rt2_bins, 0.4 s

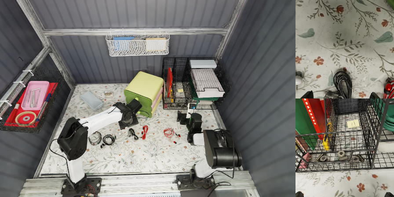R 389 -312 89, 93 1 -37, -3 -99 -10, 90. L 325 62 77, 27 4 -96, 31 -95 5, 60. Camera -115 -48 877, 63 -2 -78, -3 -100 0

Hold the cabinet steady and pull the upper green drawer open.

0 128 128 128 128 128 128 0 125 119 127 127 136 131 88
